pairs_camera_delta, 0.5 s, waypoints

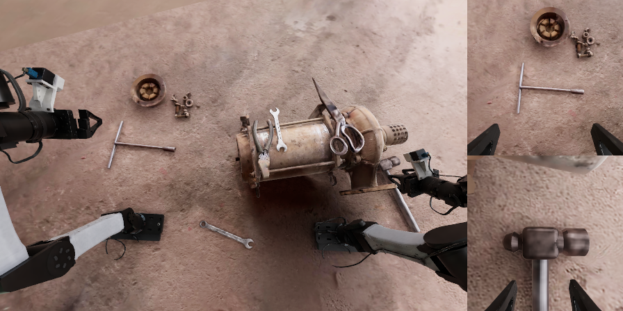R 596 70 698, -12 -22 97, 94 -33 4, 56. L -404 -91 509, 4 -24 97, 100 4 -3, 95. Camera 774, -2 -25 -97

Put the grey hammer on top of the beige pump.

R: position x=-3 y=+4 z=+15 rotation rx=+0.5 ry=-1.5 rz=-0.1 grip=+1 | L: position x=+0 y=+0 z=+0
